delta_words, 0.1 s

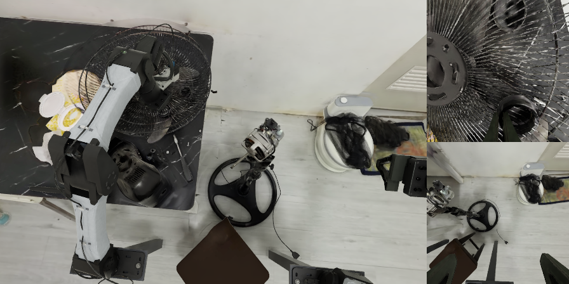R 383 508 109, 1 88 47, 100 2 -6, 92. L -170 729 349, 5 100 6, 82 -1 -57, 7. Camera 820, 0 95 30, 100 0 0

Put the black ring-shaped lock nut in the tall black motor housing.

R right 0 L left 5 up 48 near 4 tipaway 3 close 5
